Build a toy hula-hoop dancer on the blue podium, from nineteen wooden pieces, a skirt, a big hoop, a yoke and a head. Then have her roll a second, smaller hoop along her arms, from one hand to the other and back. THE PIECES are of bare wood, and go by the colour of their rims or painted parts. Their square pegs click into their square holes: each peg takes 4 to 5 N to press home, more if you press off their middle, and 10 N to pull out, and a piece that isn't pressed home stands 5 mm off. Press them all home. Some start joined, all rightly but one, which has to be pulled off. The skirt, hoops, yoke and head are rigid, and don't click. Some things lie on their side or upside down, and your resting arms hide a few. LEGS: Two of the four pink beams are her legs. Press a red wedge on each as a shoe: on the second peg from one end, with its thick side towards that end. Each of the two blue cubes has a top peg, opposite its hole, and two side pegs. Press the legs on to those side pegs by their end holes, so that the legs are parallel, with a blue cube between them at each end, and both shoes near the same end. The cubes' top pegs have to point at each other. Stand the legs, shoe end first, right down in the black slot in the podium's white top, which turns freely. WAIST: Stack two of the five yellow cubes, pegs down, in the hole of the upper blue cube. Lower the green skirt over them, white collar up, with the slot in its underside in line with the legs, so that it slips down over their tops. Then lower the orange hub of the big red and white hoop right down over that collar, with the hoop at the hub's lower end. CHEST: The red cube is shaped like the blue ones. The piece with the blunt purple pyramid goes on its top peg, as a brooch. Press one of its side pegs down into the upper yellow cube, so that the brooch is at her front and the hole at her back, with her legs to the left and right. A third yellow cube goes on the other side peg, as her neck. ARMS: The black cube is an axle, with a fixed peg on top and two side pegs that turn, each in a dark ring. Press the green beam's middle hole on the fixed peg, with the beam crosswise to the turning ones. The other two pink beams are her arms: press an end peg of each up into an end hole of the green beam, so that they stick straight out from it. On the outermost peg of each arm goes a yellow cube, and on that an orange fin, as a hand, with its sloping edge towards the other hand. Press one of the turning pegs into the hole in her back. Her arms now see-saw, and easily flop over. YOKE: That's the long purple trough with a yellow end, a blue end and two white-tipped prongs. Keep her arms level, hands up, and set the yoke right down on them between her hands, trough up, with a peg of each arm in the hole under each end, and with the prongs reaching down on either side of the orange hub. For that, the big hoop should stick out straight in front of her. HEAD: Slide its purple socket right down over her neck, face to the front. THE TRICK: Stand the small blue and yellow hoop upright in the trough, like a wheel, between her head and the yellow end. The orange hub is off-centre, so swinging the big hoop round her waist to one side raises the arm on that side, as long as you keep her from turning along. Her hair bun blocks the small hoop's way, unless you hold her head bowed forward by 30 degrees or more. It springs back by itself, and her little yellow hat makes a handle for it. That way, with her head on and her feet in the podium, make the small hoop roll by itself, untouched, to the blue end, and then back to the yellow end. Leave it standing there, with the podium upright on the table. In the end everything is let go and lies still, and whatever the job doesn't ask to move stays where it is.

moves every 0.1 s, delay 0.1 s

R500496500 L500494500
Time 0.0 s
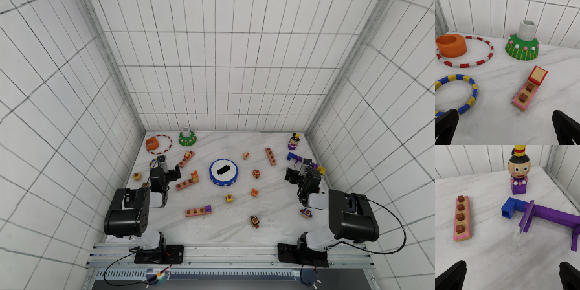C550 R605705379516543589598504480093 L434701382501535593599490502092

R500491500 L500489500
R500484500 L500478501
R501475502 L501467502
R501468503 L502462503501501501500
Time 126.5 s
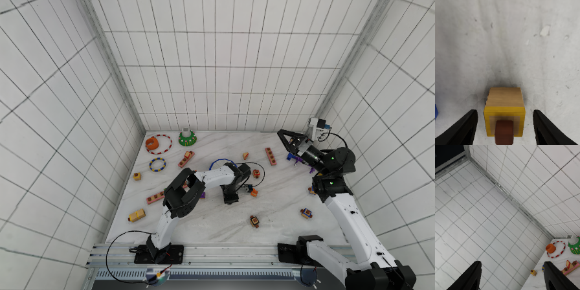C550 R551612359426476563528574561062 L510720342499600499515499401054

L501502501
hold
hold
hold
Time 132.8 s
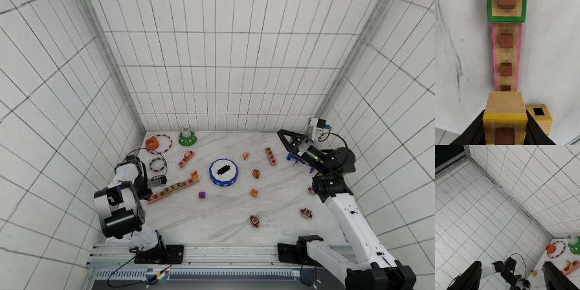C550 R551612359426476563528574561062 L409710342500600498545499411031

L498498498
L498498498
L498498498
L498498498
L498498498
L499498498
L500498499
L501498499
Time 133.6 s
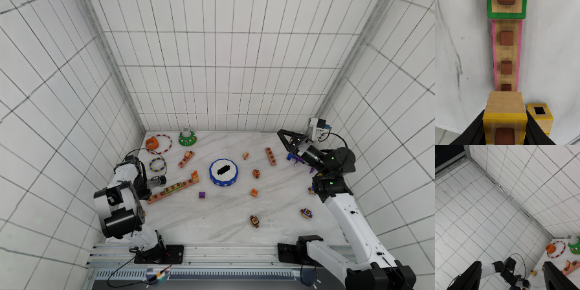C550 R551612359426476563528574561062 L408710341500600498545499411031

L501498499
L500501499
L500504500501499500490
L499506500
L498506502
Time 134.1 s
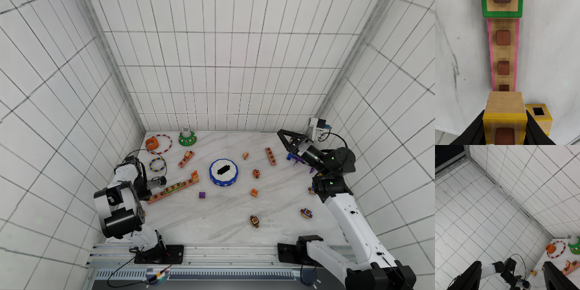C550 R551612359426476563528574561062 L408711341500600498544498410031

L498505503
L499504503
L500504502
L500504502
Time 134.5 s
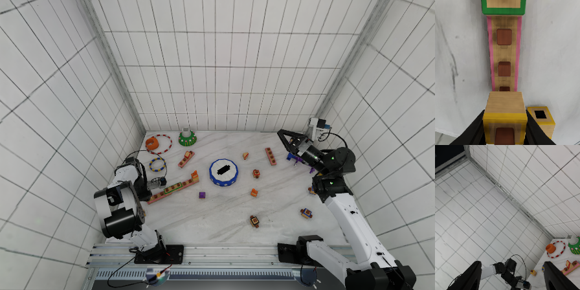C550 R551612359426476563528574561062 L408712341499600499545499411031

L500503502
L500503502
L500503502
L500503501
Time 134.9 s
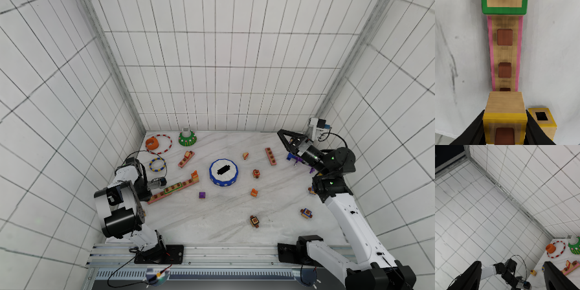C550 R551612359426476563528574561062 L408713341499600499545499411031

L500502501
hold
hold
hold
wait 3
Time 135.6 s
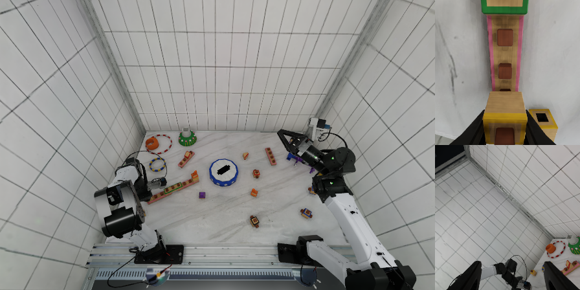C550 R551612359426476563528574561062 L408713341499600499545499411031

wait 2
L501501501
L502501502
L502502501
L502503501
L502503501
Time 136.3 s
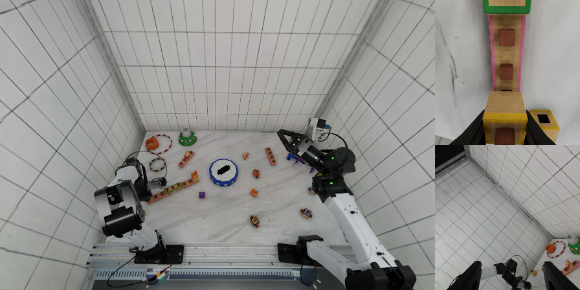C550 R551612359426476563528574561062 L407714341499600499545500411031

L503503500
L502504500
L502504499
L502505499
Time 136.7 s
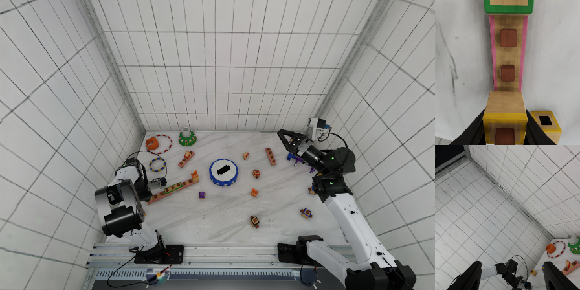C550 R551612359426476563528574561062 L407714341499600499545500411031

L502506499
L503513496498500499490
L505519493496500498490
L506522490495500498490
L508524487493500497490
L508524487493500497490
L508524487493500497490
L508524487493500497490
L508524487493500497490
L508524487493500497490
L507524487493500497490
L505512493496500498490
L502501498499500500490
L502501498
L502502499
L502505499
L502508499
L502511499
L502511499
L502511498
L502511498
L502511497
L502511498
L502511498
L502511498
L502511497
L502511497
L502511498
L502511498
L502511498
L502511498
L502511497
L503506496
L503502496500500499490
L505502497
L506503500
L504503498
L501504496
L502504498
L503504499
L503505500
L502505501
L502505501
L502505501
L502505501
L502505501
L502505501
L502505500
L503505500
L503505500
L503505500
L502505499
L502505499
L503505499
L503505500
L504505498
L506505495501500500490
L503505494
L499505494
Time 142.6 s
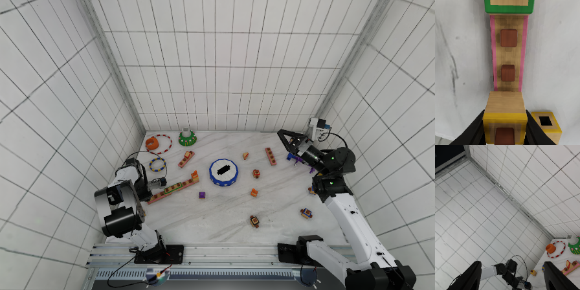C550 R551612359426476563528574561062 L407714341499600501545501411031

L497505497
L496505499
L498505501
L499505504
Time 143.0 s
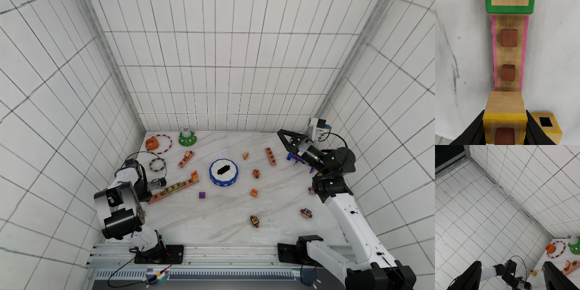C550 R551612359426476563528574561062 L407714341499600502546502411031

L502504504
L504504504
L505505502
L506505500
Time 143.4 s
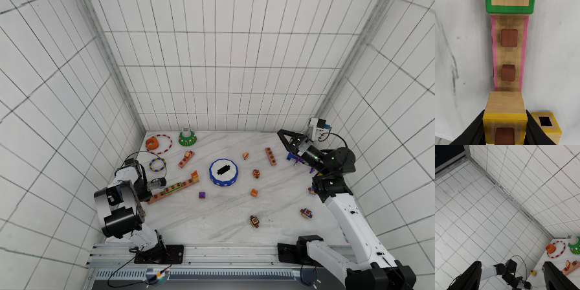C550 R551612359426476563528574561062 L407714341500600501546501411031

L504505497
L503505494
L503505494
L502505496
